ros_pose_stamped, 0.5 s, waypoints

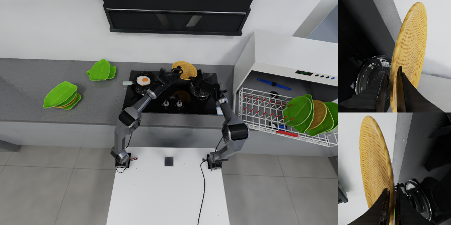R 464 -137 167, 77 50 -41, -44 -6 -90, 5. L 465 -45 186, 73 -38 -56, 39 -44 81, 13. Camera -177 6 865, 48 0 -88, 1 -100 1
right_pose: {position: {x: 0.4641, y: -0.1368, z: 0.1666}, orientation: {x: -0.696, y: 0.467, z: -0.214, w: 0.502}}
right_gripper: {position: 0.0052}
left_pose: {position: {x: 0.4648, y: -0.0445, z: 0.1857}, orientation: {x: 0.800, y: 0.377, z: 0.281, w: 0.373}}
left_gripper: {position: 0.0127}

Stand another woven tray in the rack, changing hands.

right_pose: {position: {x: 0.4639, y: -0.1385, z: 0.1695}, orientation: {x: -0.690, y: 0.470, z: -0.219, w: 0.505}}
right_gripper: {position: 0.0000}
left_pose: {position: {x: 0.4641, y: -0.0439, z: 0.1856}, orientation: {x: 0.801, y: 0.376, z: 0.283, w: 0.370}}
left_gripper: {position: 0.0361}
